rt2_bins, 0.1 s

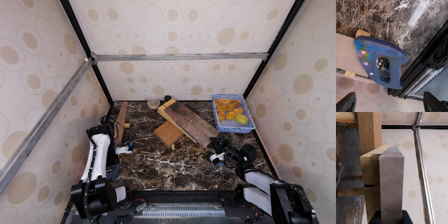R 267 -177 178, 63 77 -1, 1 1 100, 19. L 161 374 166, -14 15 -98, -90 -43 6, 80. Camera -121 74 891, 65 0 -76, -1 -100 -1

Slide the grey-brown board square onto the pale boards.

0 129 128 129 128 130 127 255 128 128 128 128 128 128 41
